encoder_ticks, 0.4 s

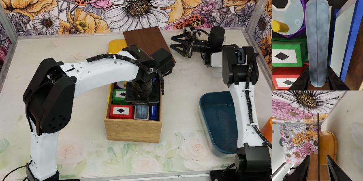R joints -3 161 112 52 -77 93, 595 -171 71, 28 96 0, 0 0 -100, 42. L joints -55 110 91 -62 -8 -48, 249 -5 114, 19 -3 -98, -11 -99 1, 37. Camera -240 47 813, 61 -4 -79, -6 -100 0
2013,3874,3319,2635,1173,3102,42,1425,3301,3080,1338,1954,1506,37

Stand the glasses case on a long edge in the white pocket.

2013,3875,3319,2635,1173,3102,42,1421,3301,3070,1343,1949,1503,50
